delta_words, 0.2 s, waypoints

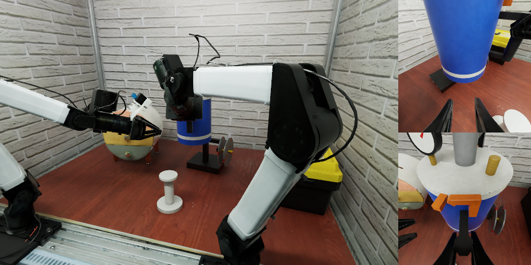R -32 167 662, 11 46 88, 99 -2 -12, 18. L -149 235 711, 90 28 34, 36 -1 -93, 29. Camera 462, 0 32 95, 100 0 0

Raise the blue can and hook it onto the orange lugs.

R left 1 up 4 away 2 tipaway 2 cw 7 close 18 L tipaway 0 open 1
